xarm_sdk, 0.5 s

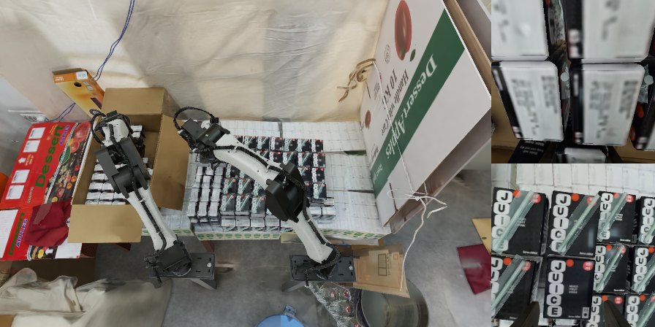R 355 123 196, 42 -5 -91, 4 -100 7, 54. L 389 454 64, -2 -1 -100, 100 4 -3, 33. Camera -124 21 1041, 47 1 -88, 2 -100 0
right.set_servo_cartesian([355.2, 122.8, 196.4, 175.3, -24.6, 4.0])
right.set_gripper_position(486)
left.set_servo_cartesian([388.9, 453.6, 63.9, -178.6, 0.4, 92.0])
left.set_gripper_position(301)

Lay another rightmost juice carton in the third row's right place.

right.set_servo_cartesian([353.5, 119.4, 239.8, 172.9, -30.5, 9.3])
right.set_gripper_position(477)
left.set_servo_cartesian([385.6, 455.1, 172.2, -183.7, -1.1, 92.5])
left.set_gripper_position(264)
